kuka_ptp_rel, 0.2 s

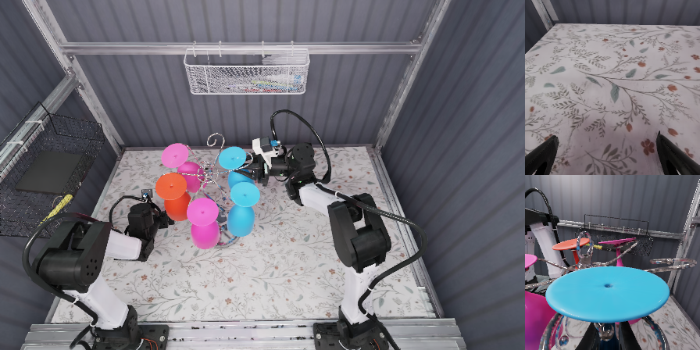R joints 20 111 72 58 -73 14, 377 7 304, -6 99 12, 99 5 9, 15. L joints -3 100 26 45 -11 -1, 405 320 45, 87 15 -47, 14 -99 -7, 92. Camera -130 -68 879, 64 0 -77, -1 -100 -1

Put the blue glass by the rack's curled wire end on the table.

R: PTP_REL {A1 -0.19, A2 0.86, A3 1.44, A4 -0.47, A5 0.11, A6 -1.70}
R: GRIP(0.0)
